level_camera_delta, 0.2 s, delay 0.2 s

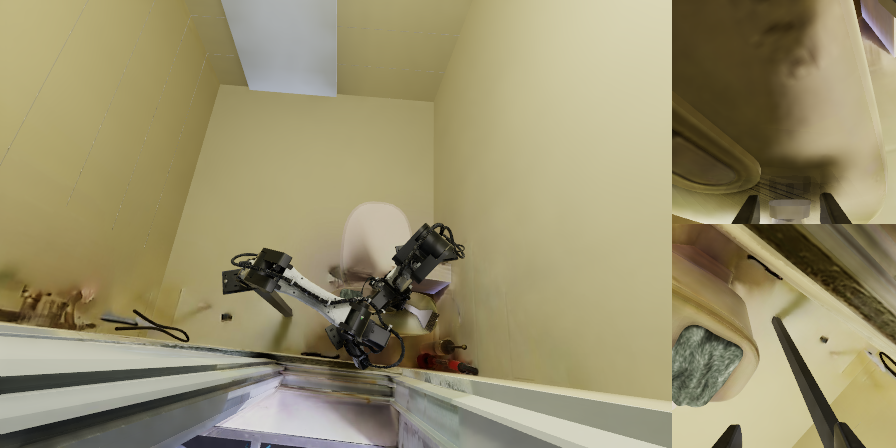R 15 1090 62, -16 98 -14, -84 -21 -50, 46. L 240 1286 191, 28 94 -17, 52 0 85, 31. Camera 1189, 0 93 36, 100 0 0

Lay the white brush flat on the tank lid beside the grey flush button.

R500500500500500500501 L500496500500500500506
